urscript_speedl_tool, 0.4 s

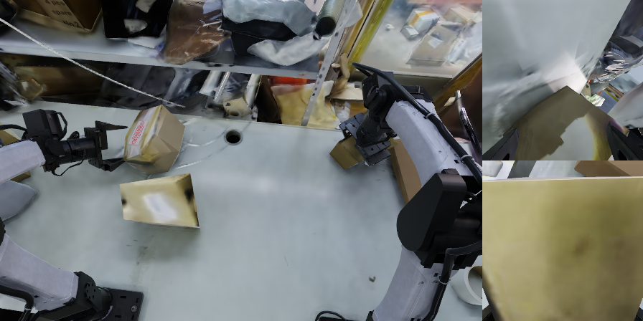R 333 636 331, 15 98 8, 45 0 -89, 91. L -339 641 348, 62 61 50, 4 -66 75, 87. Camera 700, 0 91 42, 100 0 0

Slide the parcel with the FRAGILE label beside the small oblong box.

speedl(in_tool([0.007, 0.004, -0.115, 0.00, 0.00, 0.02]), a=5) # right
rq_move(0) # right
speedl(in_tool([0.000, 0.000, 0.000, 0.00, 0.00, 0.00]), a=5) # left
rq_move(15) # left
